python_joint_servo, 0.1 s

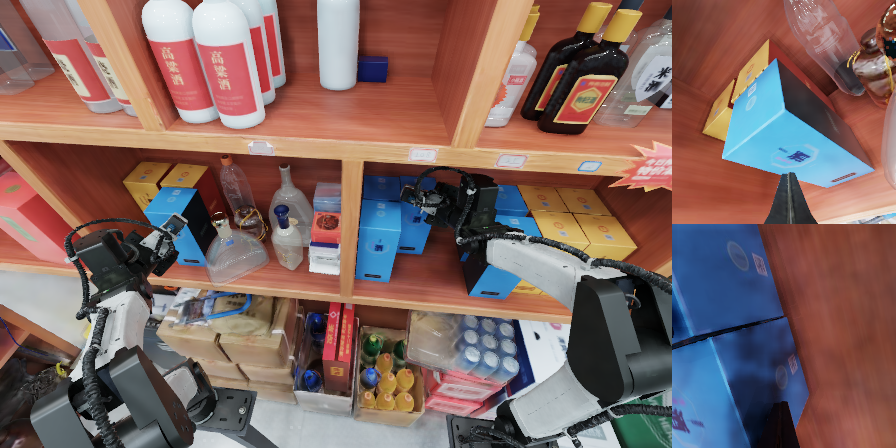R joints 15 94 62 14 -5 -68, 483 -159 238, 89 34 -31, 41 -28 87, 0. L joints 42 57 30 6 31 59, 299 463 213, 94 15 -31, -12 -70 -70, 0. Camera -107 12 734, 68 7 -73, 11 -99 0
right.servo_j([0.268, 1.639, 1.081, 0.238, -0.089, -1.182])
right.gripper.move(0.000)
left.servo_j([0.734, 0.989, 0.522, 0.102, 0.545, 1.025])
left.gripper.move(0.000)

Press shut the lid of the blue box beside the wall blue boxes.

right.servo_j([0.256, 1.577, 1.099, 0.109, -0.093, -1.162])
